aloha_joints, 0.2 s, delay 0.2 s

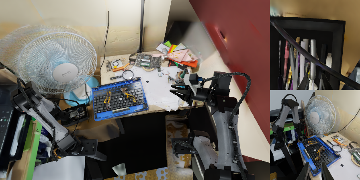R joints -10 48 48 -45 -76 -44, 194 -178 293, 34 93 -17, 94 -34 -1, 22. L joints 39 132 40 2 20 108, 226 421 -165, 21 -27 -94, -92 -37 -10, 22. Camera -122 -22 888, 47 1 -88, -1 -100 -2
[0.683, 2.296, 0.690, 0.031, 0.348, 1.891, 0.23, -0.172, 0.831, 0.839, -0.792, -1.322, -0.766, 0.23]

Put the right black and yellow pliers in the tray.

[0.681, 2.255, 0.687, 0.009, 0.371, 1.898, 0.22, -0.172, 0.831, 0.839, -0.792, -1.322, -0.766, 0.24]
